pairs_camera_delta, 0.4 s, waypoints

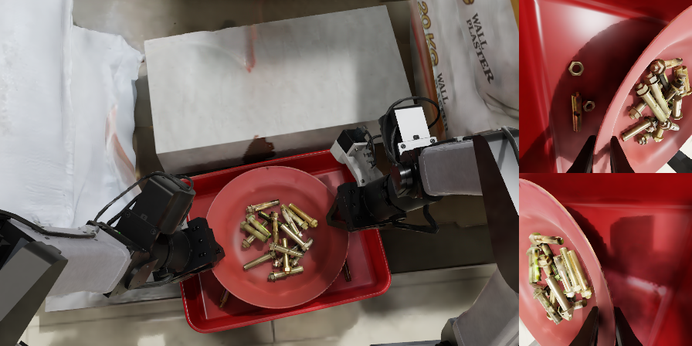R 120 69 888, -51 31 80, 83 -7 55, 14. L -69 122 871, 49 16 85, 82 -41 -40, 14. Camera 907, -1 -34 -94

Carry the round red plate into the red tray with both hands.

R: position x=+2 y=+5 z=+6 rotation rx=+0.4 ry=+0.7 rz=+0.2 grip=-14 | L: position x=-1 y=+3 z=+6 rotation rx=-0.1 ry=-0.5 rz=+0.4 grip=-14
